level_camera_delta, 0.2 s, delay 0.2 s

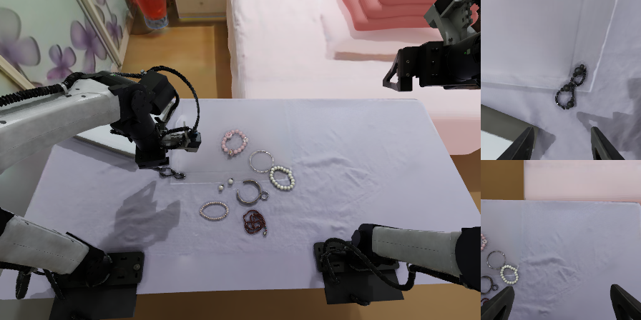R 334 308 331, -1 87 50, 100 -2 5, 94. L -193 542 276, 1 100 0, 17 0 -99, 54. Camera 617, 2 89 45, 100 -3 0

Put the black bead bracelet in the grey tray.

L498518498499506502499
